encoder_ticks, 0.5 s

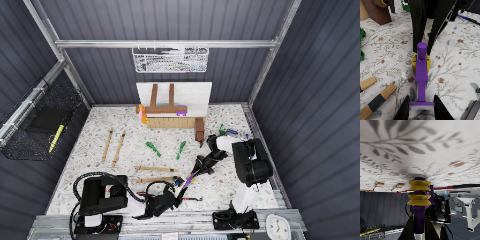R joints 12 104 54 -59 -49 66, 200 -130 61, -36 70 -62, -88 -47 -2, 13. L joints -80 110 30 51 -31 -16, 151 -75 31, 63 -65 -43, -72 -69 -1, 28. Camera -131 -53 891, 64 -2 -77, -2 -100 0
2186,3226,2666,1379,1488,2798,13,1135,3305,2386,2623,1697,1868,28

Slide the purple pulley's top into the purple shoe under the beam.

2190,3227,2665,1386,1494,2798,29,1135,3305,2385,2623,1697,1868,44
